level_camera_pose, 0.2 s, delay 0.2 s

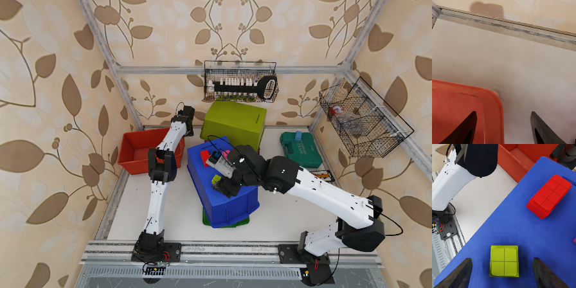R 7 579 323, -61 72 33, 47 0 88, 67. L -209 781 742, -31 81 50, 94 16 32, 61. Camera 888, -1 76 65, 100 1 0
R502645331439572533547500588067 L448695435469581550594516532061

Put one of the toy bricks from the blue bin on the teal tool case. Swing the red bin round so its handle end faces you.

R500649332439571534548499588067 L447694436470581551594514532061
